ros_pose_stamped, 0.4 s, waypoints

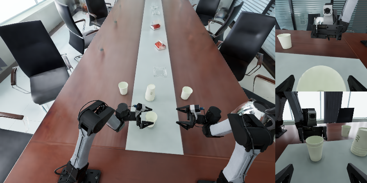R 339 -161 124, 12 99 -1, 99 -12 -2, 93. L 334 1 98, 10 -100 -1, -100 -10 1, 94. Camera -94 65 810, 66 4 -75, 8 -100 2
right_pose: {position: {x: 0.3388, y: -0.1609, z: 0.1236}, orientation: {x: -0.536, y: -0.468, z: -0.520, w: 0.472}}
right_gripper: {position: 0.0932}
left_pose: {position: {x: 0.3339, y: 0.0009, z: 0.0983}, orientation: {x: 0.530, y: -0.475, z: 0.517, w: 0.475}}
left_gripper: {position: 0.0937}

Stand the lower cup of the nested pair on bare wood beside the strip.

right_pose: {position: {x: 0.3158, y: -0.1157, z: 0.0950}, orientation: {x: -0.527, y: -0.475, z: -0.506, w: 0.490}}
right_gripper: {position: 0.0944}
left_pose: {position: {x: 0.3330, y: 0.0020, z: 0.1033}, orientation: {x: 0.525, y: -0.478, z: 0.522, w: 0.473}}
left_gripper: {position: 0.0946}
